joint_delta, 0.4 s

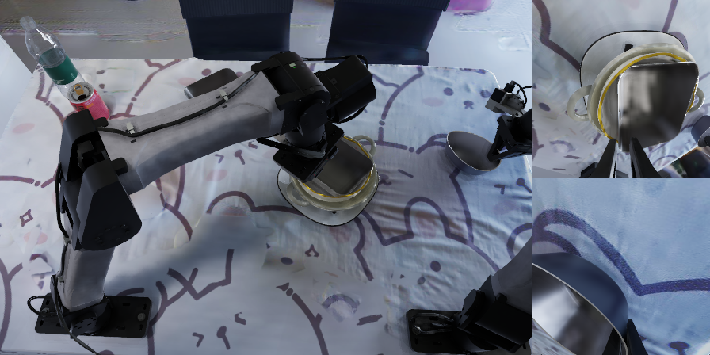R joints -25 126 97 -71 -12 -35, 356 -452 38, -8 27 -96, 15 -95 -28, 5. L joints -58 120 115 -71 0 -109, 250 -56 158, 14 -18 -97, 76 -61 22, 14. Camera -77 -1 737, 46 4 -89, 5 -100 -2

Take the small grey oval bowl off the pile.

R500507507496491487495 L496507498490505494501
